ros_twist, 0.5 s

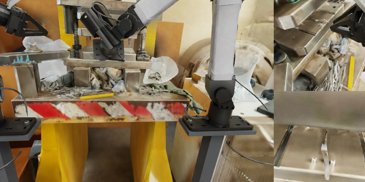R 262 23 154, 93 7 -35, 9 -100 4, 20. L 175 221 232, 55 -75 -38, -83 -53 -16, 29. Camera -417 6 274, 92 -14 -37, -13 -99 6

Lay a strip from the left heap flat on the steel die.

right_twist: {linear: {x: -0.041, y: -0.006, z: 0.018}, angular: {x: 0.04, y: -0.01, z: 0.10}}
right_gripper: {position: 0.020}
left_twist: {linear: {x: 0.000, y: 0.000, z: 0.000}, angular: {x: 0.00, y: 0.00, z: 0.00}}
left_gripper: {position: 0.029}
